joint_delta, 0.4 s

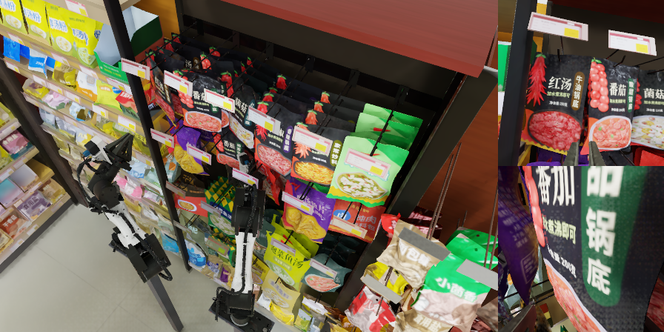R joints 25 128 62 65 -33 1, 463 84 1153, 53 85 -2, 85 -53 -3, 73. L joints 71 27 23 72 57 -69, 165 275 1466, 86 -8 50, -14 -99 8, 9. Camera -302 -446 2273, 54 33 -77, 52 -85 0

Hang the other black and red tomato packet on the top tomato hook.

R490539525560426516458 L500500500500500500501
